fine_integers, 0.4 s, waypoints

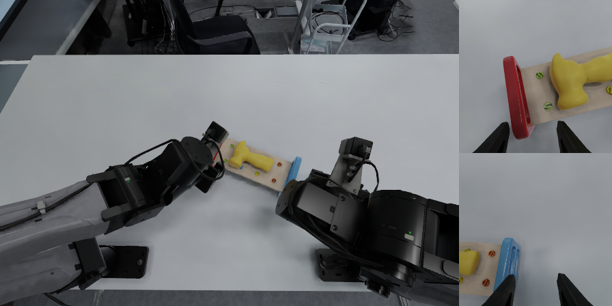R 181 -201 149, 66 -23 -72, -32 -95 0, 45. L 243 50 105, 60 -38 -71, -59 -80 -7, 51. Camera 60 2 563, 40 1 -92, 1 -100 -1
18065,-20121,14895,27601,-4600,11243,4500,24305,5017,10531,25995,-8992,11120,5102

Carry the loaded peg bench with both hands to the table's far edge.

17294,-15520,13567,26666,-5766,12732,4566,25479,5396,12945,25498,-5921,13299,5166
